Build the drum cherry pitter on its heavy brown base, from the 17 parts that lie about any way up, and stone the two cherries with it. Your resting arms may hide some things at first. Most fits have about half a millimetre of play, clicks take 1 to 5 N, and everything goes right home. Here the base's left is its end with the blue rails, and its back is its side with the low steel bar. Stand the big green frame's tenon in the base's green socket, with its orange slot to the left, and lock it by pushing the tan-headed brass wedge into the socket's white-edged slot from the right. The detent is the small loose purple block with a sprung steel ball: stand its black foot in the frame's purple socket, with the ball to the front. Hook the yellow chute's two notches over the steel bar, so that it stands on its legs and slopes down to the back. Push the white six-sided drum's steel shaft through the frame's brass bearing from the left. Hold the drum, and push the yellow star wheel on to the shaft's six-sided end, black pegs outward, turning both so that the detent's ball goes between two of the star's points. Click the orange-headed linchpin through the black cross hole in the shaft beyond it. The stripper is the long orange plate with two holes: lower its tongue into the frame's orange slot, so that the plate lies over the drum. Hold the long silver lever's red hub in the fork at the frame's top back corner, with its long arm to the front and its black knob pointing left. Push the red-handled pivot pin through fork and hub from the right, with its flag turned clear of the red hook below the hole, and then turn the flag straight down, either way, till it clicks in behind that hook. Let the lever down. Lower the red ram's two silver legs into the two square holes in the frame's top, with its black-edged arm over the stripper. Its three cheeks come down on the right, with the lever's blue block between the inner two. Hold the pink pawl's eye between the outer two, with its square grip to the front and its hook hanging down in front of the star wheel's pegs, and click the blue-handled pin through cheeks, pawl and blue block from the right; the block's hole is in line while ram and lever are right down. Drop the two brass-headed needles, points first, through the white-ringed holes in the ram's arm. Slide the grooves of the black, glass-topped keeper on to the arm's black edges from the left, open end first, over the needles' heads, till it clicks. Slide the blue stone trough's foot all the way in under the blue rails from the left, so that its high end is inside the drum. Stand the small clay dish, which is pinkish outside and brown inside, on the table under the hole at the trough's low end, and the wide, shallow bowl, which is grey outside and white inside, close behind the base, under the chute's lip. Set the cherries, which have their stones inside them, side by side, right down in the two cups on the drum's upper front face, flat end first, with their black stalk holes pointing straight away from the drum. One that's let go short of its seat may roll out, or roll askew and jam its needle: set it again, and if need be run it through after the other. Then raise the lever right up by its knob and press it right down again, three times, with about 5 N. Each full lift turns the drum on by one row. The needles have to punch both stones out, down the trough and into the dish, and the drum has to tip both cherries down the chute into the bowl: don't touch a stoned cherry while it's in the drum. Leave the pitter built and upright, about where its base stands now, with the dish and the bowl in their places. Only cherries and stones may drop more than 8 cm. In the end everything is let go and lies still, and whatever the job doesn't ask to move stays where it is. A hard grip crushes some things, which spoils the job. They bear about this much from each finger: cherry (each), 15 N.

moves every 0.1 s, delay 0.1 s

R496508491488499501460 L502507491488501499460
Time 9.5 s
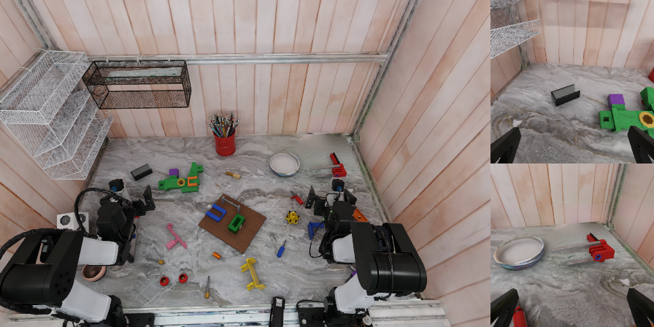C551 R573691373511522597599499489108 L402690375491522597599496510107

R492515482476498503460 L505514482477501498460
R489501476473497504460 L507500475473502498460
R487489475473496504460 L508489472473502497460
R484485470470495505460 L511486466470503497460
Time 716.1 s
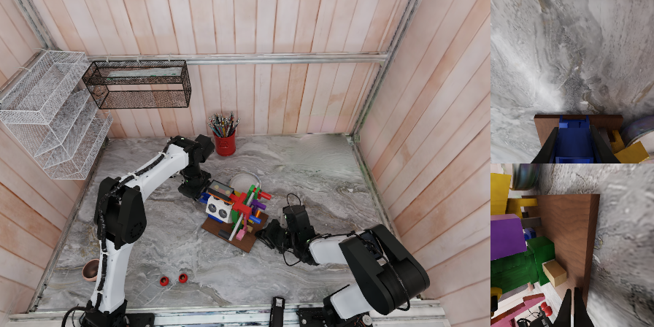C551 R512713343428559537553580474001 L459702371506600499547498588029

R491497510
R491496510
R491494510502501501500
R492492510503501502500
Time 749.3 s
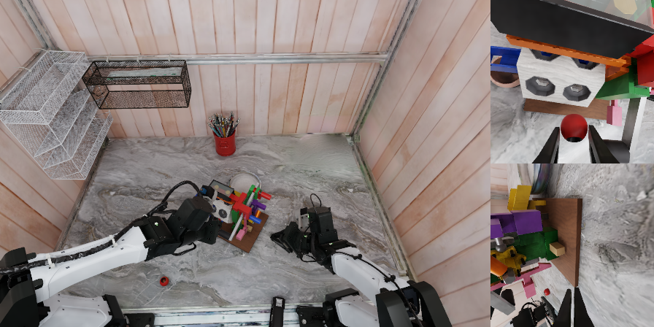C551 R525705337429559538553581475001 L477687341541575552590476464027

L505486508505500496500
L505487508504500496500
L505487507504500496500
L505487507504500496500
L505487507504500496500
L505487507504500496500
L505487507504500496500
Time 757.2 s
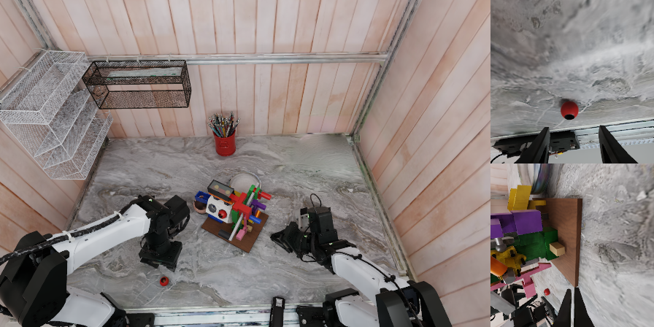C551 R525705337429559538553581475001 L438704313499597475598496482048

L493499488495500503500
L496499492497500502500
L497499494
L497499495
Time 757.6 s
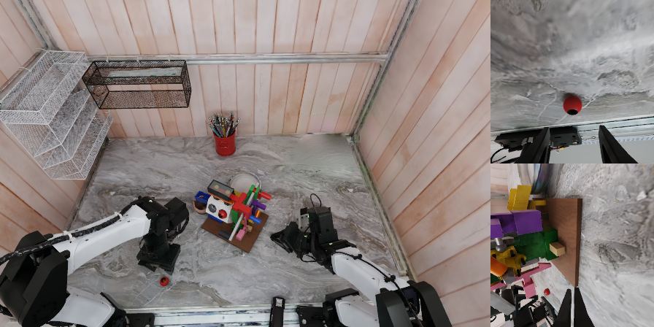C551 R525705337429559538553581475001 L437704311497596472598498482048

L497499495
L498499496
L498499496
L498499496
L498499496
L498499496
L498499496
L498499496
L498499496
L499499497
hold
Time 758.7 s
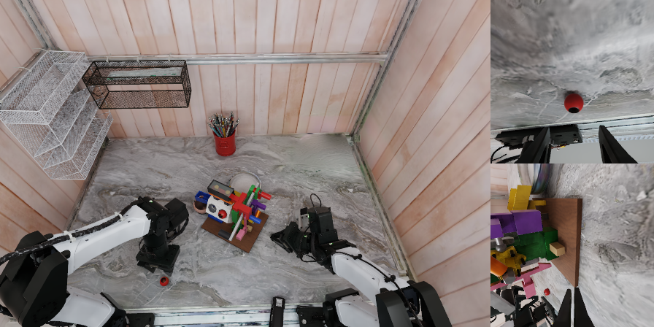C551 R525705337429559538553581475001 L437704310496596471598498482048

hold
hold
L501508499501499499500
L501515498
L502518499503499498500
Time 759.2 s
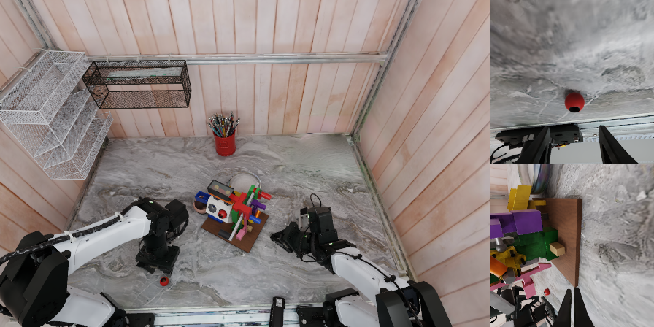C551 R525705337429559538553581475001 L436706308495595469598499482048

L505516502504499498500
L506514504504499497500
L506512505504499497500
L505512505503499498500
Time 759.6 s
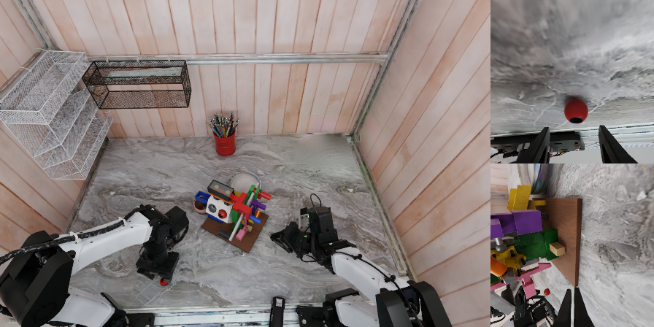C551 R525705337429559538553581475001 L436711307496595470598499482048

L504509505503500498500
L504508503
L502508501501500500500
L501509499
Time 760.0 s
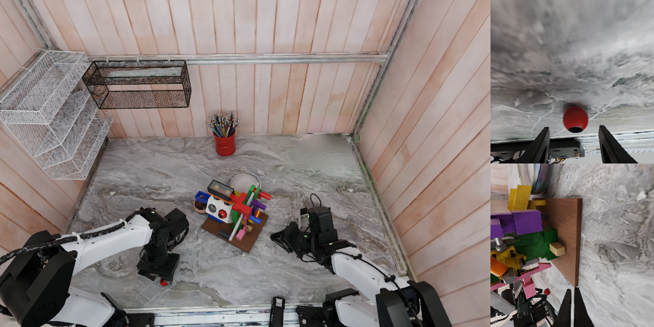C551 R525705337429559538553581475001 L436713306496596471598498482048

L502507501
L502505502
L503503504
L503503504
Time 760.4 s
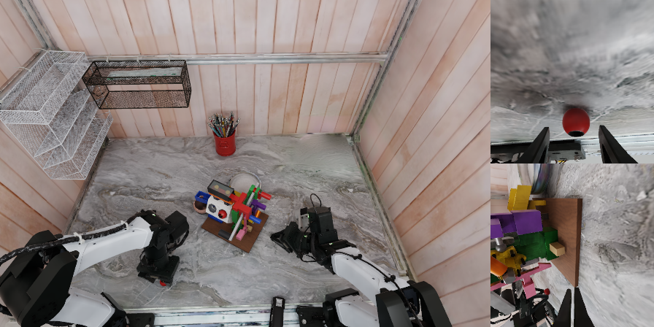C551 R525705337429559538553581475001 L435714306496595471598499482048

L502503504
L502503504
L502503504
L502503504
L502503504
L502502503
L501501502
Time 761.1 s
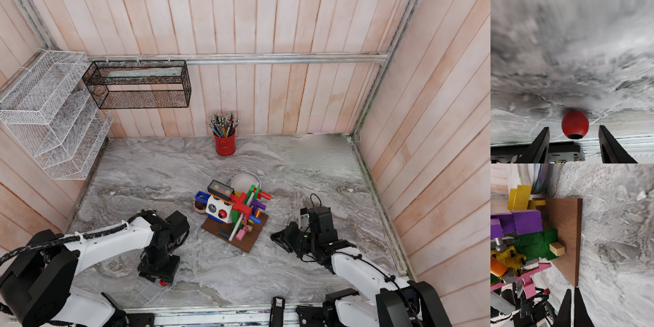C551 R525705337429559538553581475001 L436714306496596471598498482048

hold
L500500501500500500495
L500500501500500500495
L500500501500500500495
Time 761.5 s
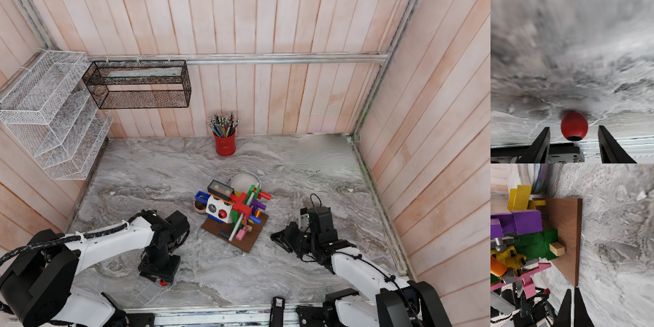C551 R525705337429559538553581475001 L436714306496596471598498482044

L500500501500500500495
L500500501500500500495
L500500501500500500495
L501500501500500500495
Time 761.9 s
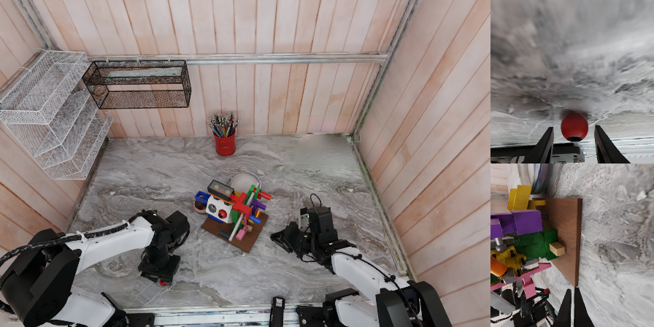C551 R525705337429559538553581475001 L436714306496596471598499482038

hold
hold
L501499502
L501499502
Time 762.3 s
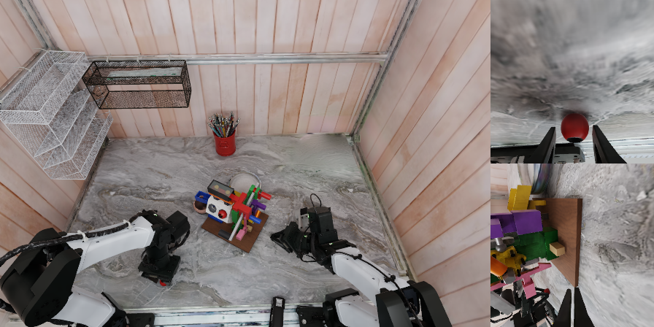C551 R525705337429559538553581475001 L436715306496595471598499482035

L501499502
L501499502501500499495
L501499502501500499495
L501499501501500499495
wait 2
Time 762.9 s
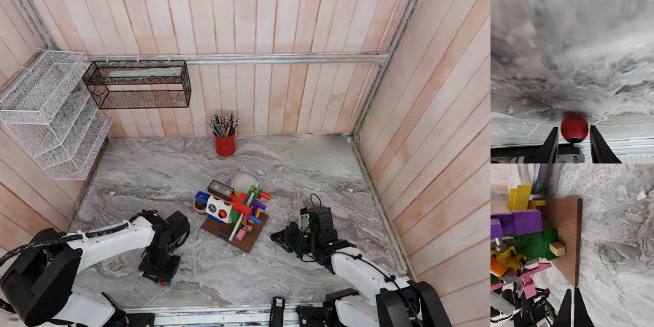C551 R525705337429559538553581475001 L436715306496596471598499482029

hold
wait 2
L501499501500500500495
L501499501500500500495
hold
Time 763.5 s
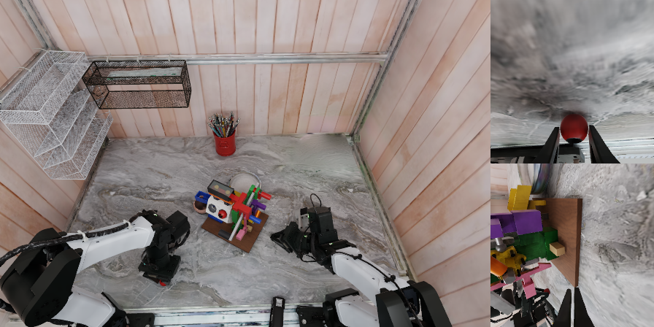C551 R525705337429559538553581475001 L436715306496596471598499482027

hold
hold
L500499501500500500509
hold
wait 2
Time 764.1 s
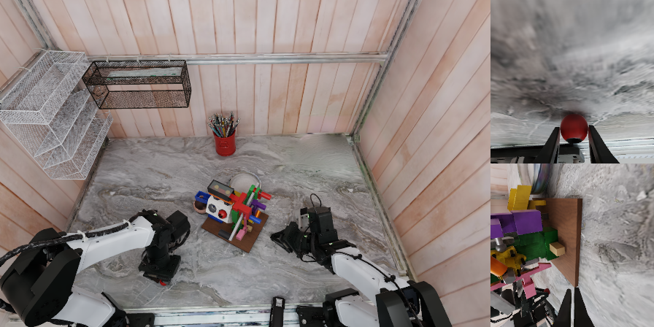C551 R525705337429559538553581475001 L436715307496596471598498482027

L501487500500499500500
L501475501501497500500
L513468517510490494500
L524467531519483488500
L536470545527476479500
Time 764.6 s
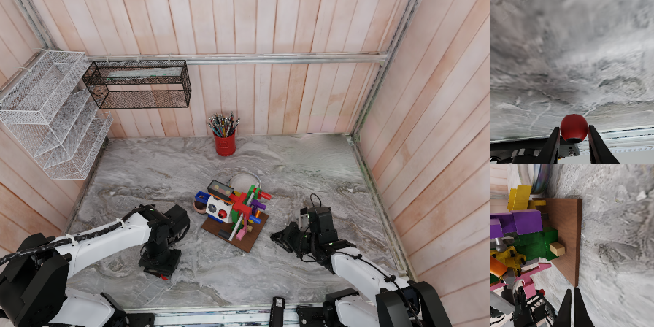C551 R525705337429559538553581475001 L440707311503598480599494487027

L545472556533470472500
L549469559534469467500
L549466557532470464500
L545463552528474464500
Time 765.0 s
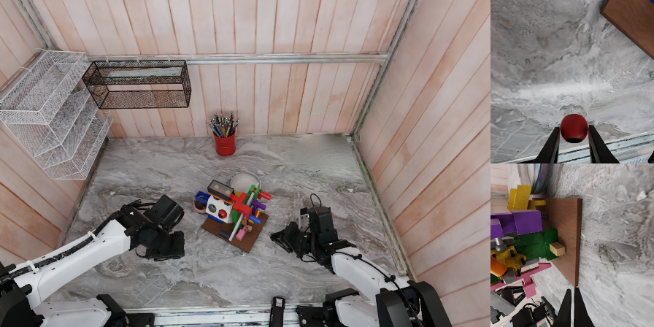C551 R525705337429559538553581475001 L451698325530594516594468509027

L542459549526477464500
L538457545523481466500
L535456542521485467500
L531457538518488471500
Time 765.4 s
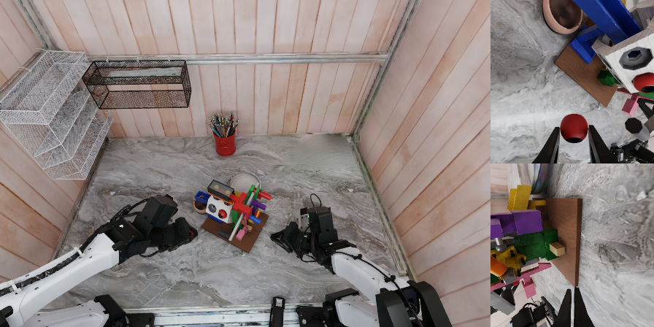C551 R525705337429559538553581475001 L461690336550576541578440517027

L528459534517491474500
L524470530514494480500
L520483527511497486500
L515497522506498492500
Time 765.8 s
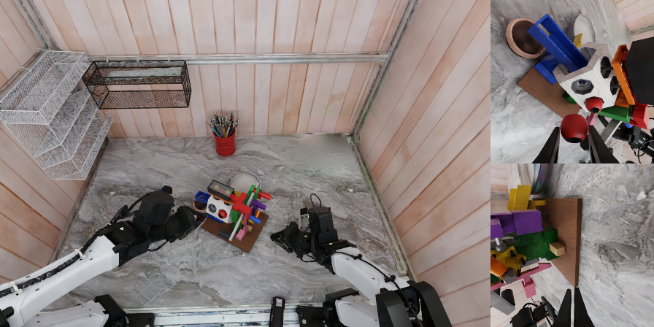C551 R525705337429559538553581475001 L467683344559561553565425515027

L511505518503499496500
L508501513503499497500
L506495510504499496500
L505490509505499496500
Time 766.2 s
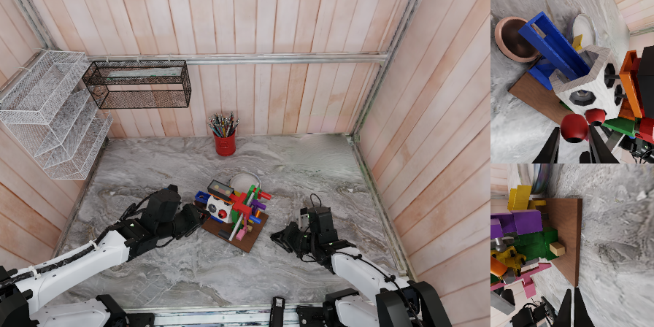C551 R525705337429559538553581475001 L469687346558563551565426517027

L505489509506499496500
L504490509506499496500
L504489509506499496500
L504490508505500496500
L504491508505500496500
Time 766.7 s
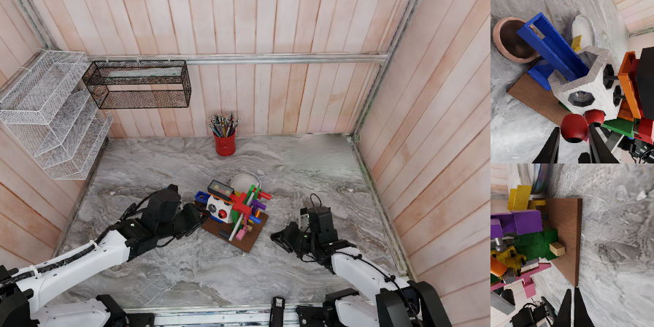C551 R525705337429559538553581475001 L469686346559562552565426517027

L504491508505500496500
L504491508505499496500
L504491508505499496500
L503491508505499497500
L503491508505499497500
L503491508505499497500
L503491508505499497500
L504491508505499496500
L503492507505500497500
L503493506504500497500
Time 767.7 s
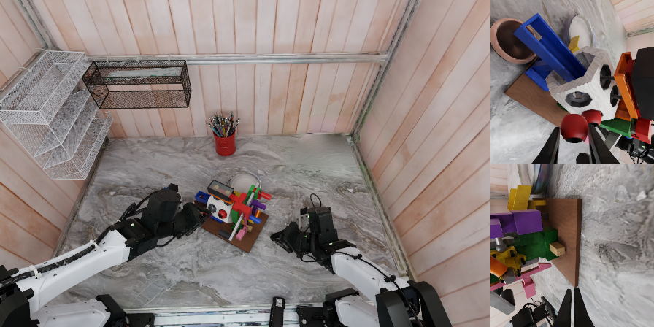C551 R525705337429559538553581475001 L469686347559561552564425515027

L502494506503500497500
L502494506503499498500
L502494506504499498500
L502494505504499498500
L502494505503500498500
L502494505503500498500
L503494505503500498500
L503497507504499498500
L504499510504499498500
L505500511504499497500
L505501511504500497500
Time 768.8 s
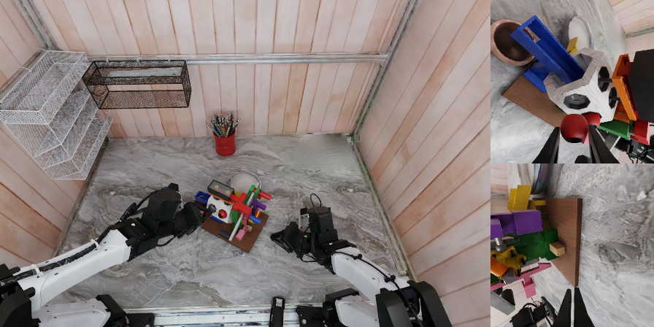C551 R525705337429559538553581475001 L470686348560561553564424515027

L505501511504500497500
L504501511504499498500
L504500509504500498500
L502498507504500498500
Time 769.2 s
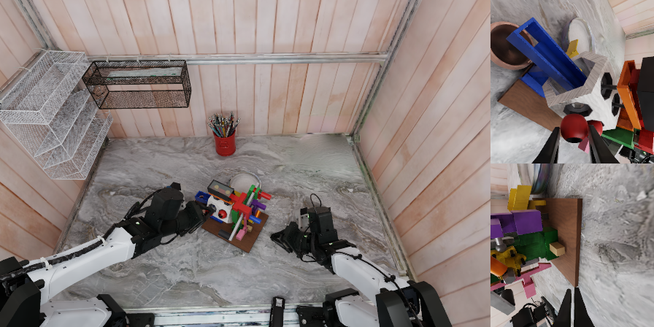C551 R525705337429559538553581475001 L471688350559560553563424515027

L502496506504500498500
L501496505504500498500
L501497505503500498500
L501497504503500498500
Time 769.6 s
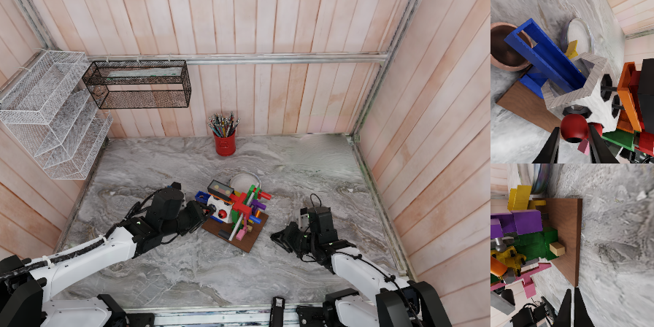C551 R525705337429559538553581475001 L471687350560560554563424515027

L501498504503500498500
L501498504503500499500
L501498504503500499500
L501498504503500499500
L501498504503500499500
L501498504503500499500
L501499503
L500500502
hold
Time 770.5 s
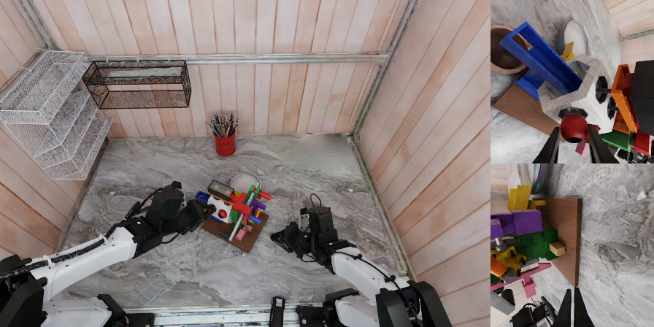C551 R525705337429559538553581475001 L472687351561558555562423513027

hold
hold
hold
hold
